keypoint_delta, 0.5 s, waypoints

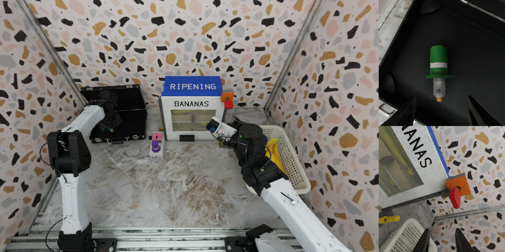R 167 481 421, -4 22 98, 41 -88 21, 34. L -417 723 601, -31 89 34, 81 5 58, 65. Camera 795, 1 77 64, 100 -1 0

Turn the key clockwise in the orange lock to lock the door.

R495508507526456515484453495 L500499500496500498504500503
